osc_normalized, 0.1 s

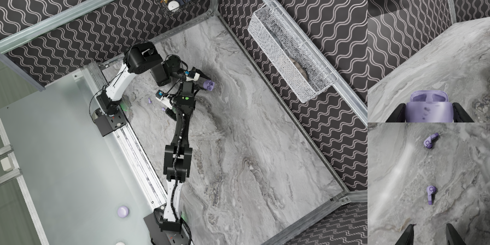R 245 149 64, -24 41 -88, 89 46 -3, 34. L 455 174 78, 62 -78 -6, -76 -58 -28, 49. Camera 84 -261 1238, 15 26 -95, 87 -50 0

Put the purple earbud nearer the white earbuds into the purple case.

[-0.003, 0.002, -0.020, -0.001, 0.003, -0.003, 0.23, 0.000, 0.000, 0.000, 0.000, 0.000, 0.000, 0.87]
